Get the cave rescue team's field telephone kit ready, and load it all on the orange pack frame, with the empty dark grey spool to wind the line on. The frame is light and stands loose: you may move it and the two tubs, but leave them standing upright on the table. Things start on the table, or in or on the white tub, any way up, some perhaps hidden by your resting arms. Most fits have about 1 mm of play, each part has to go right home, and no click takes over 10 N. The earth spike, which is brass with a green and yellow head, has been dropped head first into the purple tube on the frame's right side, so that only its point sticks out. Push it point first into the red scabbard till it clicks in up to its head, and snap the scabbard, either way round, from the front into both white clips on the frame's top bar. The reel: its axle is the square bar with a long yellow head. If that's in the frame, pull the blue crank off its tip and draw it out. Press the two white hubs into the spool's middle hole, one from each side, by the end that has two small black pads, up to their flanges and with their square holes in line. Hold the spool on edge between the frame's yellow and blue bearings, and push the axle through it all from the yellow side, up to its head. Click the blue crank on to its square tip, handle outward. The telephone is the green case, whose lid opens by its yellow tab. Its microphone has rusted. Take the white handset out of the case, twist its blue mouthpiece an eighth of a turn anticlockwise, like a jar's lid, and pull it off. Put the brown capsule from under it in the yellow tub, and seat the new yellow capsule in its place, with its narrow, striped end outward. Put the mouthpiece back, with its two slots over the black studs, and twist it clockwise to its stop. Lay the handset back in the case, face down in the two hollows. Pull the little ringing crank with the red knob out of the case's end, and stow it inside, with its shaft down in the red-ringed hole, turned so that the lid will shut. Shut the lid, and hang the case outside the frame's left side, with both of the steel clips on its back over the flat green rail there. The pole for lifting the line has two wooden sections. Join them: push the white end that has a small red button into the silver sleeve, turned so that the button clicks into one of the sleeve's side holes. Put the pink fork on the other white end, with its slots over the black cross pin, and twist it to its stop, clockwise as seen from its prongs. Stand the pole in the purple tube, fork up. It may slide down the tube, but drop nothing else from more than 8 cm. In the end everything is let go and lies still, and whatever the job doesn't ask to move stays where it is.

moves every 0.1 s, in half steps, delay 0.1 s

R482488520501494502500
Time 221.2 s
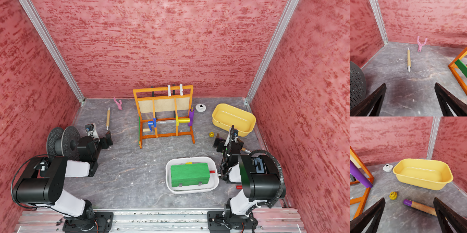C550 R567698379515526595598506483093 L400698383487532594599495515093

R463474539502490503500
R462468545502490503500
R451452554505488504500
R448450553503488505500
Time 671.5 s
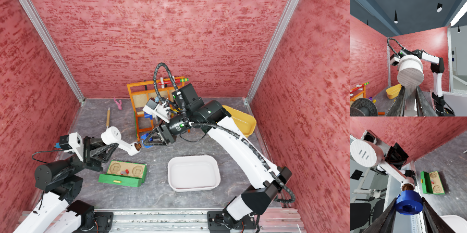C550 R475628328413544477509559580046 L456615320586455524528503404018

R502502496
hold
hold
hold
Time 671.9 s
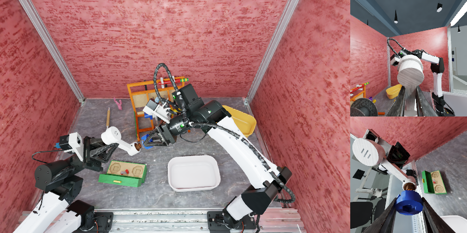C550 R475628327413543475507560580046 L456615320586455524528503404018

hold
hold
hold
hold
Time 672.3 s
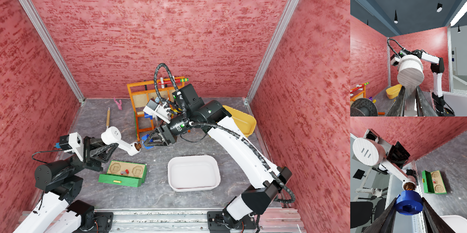C550 R475628327413543475507560580046 L456615320586455524528503404018

hold
R502526529500508493490
R506550560502516485490
R515584594504526472490
R521612614505532462490
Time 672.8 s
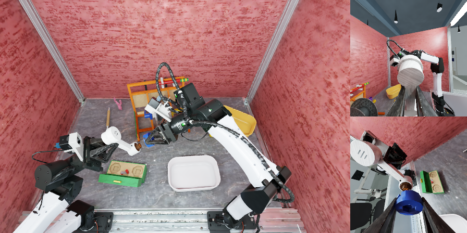C550 R476630331413545478511559580046 L456615320586455524528503404018

R534628620505534455490
R543632617505534455490
R558636610506532452490
R568640604504532449490
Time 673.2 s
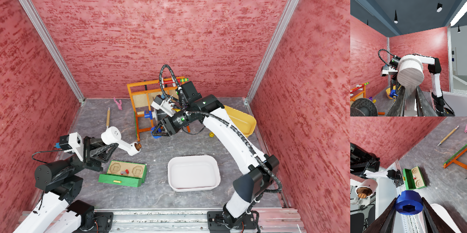C550 R481645348420560493534554577046 L456615320586455524528503404018

R579640599503530447490
R587640592500528446490
R600640582497526445490
R606640573496524444490
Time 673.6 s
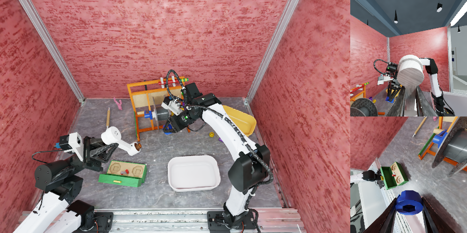C550 R492662364434575504555544571046 L456615320586455524528503404018

R615638561493522443490
R621636552492520441490
R628632541489518441490
R636630534487516440490
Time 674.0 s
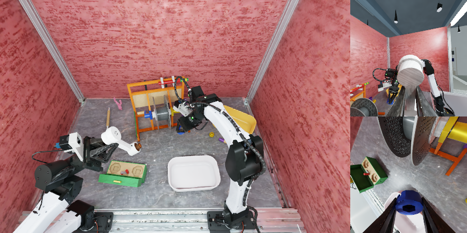C550 R508680375454588509572531562046 L456615320586455524528503404018

R642626521482514440490
R647622511480512440490
R646616497478508441490
R644608487474506443490
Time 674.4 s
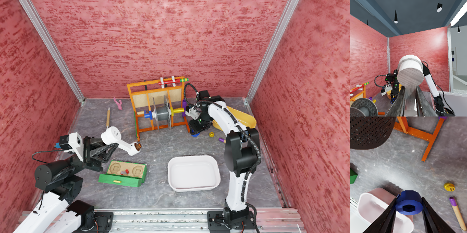C550 R527696381477597507582516554046 L456615320586455524528503404018

R616600478477504451490
R592594474480502460490
R557588474485500472490
R536586483489498478490
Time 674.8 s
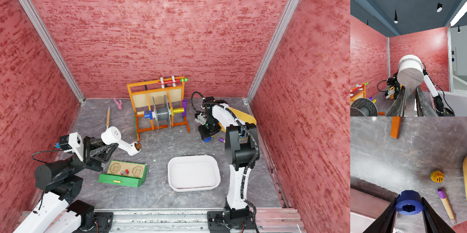C550 R542708380495600499586505551046 L456615320586455524528503404018

R525564487492498484490
R520544487494500487490
R519528486495500489490
R517522482493500488490
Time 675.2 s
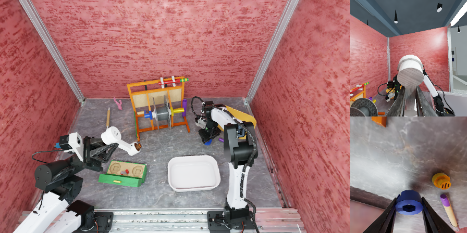C550 R544715381498600498586503551046 L456615320586455524528503404018

R518522480491500489490
R518520480491500489490
R517520478491500489490
R517520478491500489490
R518520480491500489490
R518520480491500489490
R520520479491502489490
R518520480491502489490
R518520480491502489490
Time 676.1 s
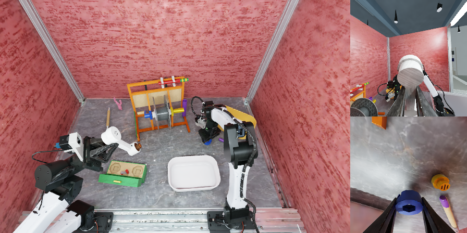C550 R544715381498600499585503552046 L456615320586455524528503404018

R518526480491502489490
R520532479491502489490
R519538477490502487490
R519542477490502487490
R519544477490502487490
R518544475490502487490
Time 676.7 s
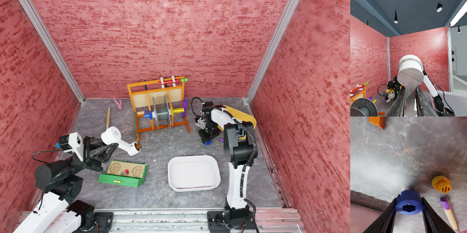C550 R544717381498600499585503552046 L456615320586455524528503404018

R516538476489502490490
R516534476489502490490
R516528476491502489490
R519526477490502487490
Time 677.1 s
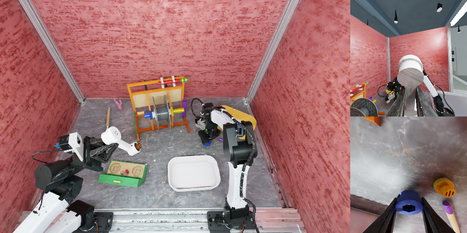C550 R544719381498600499585503552046 L456615320586455524528503404018

R518526475490502487490
R518526475488502488490
R518526475488502488490
R518526475488502488490
R518524475488502488490
R518522475491502489490
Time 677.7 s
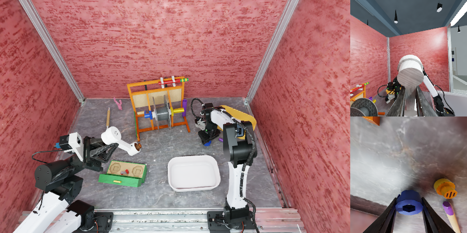C550 R544719381498600499585503552046 L456615320586455524528503404018

R518522475491502489490
R518522475491502489490
R518522475490502487490
R518522475490502487490
R515518479491502489490
R512516481490502492490
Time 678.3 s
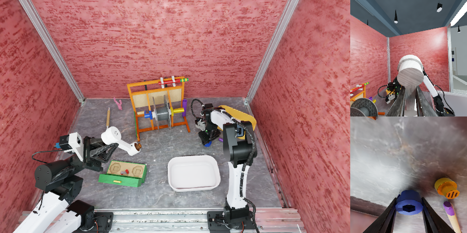C550 R544720381499600499585502552046 L456615320586455524528503404018

R511516479490500492490
R511516479491500494490
R509516480491502494490
R511516479491502494490
R511516479490502492490
R512516481490502492490
R511516479490502492490
R509516480491502494490
R509516480491502494490
R508512486494500494540 L508490502494504499490
R505508490495500496540 L518480506488508496490
